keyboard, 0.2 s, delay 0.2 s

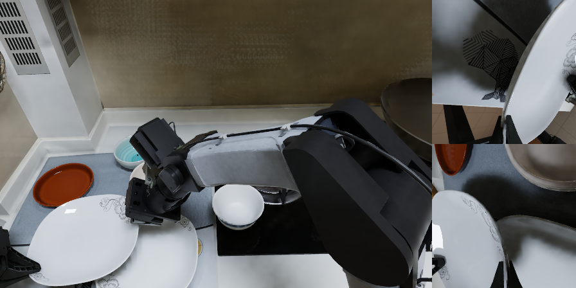R -168 495 343, -60 79 8, 79 59 15, 5. L -324 488 239, 49 81 32, 62 -58 53, 5. Camera 569, -1 66 75, 100 2 0

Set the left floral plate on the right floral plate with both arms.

R> d33 f1 s8 e2 x5 L> d31 f1 s3 e2 x5
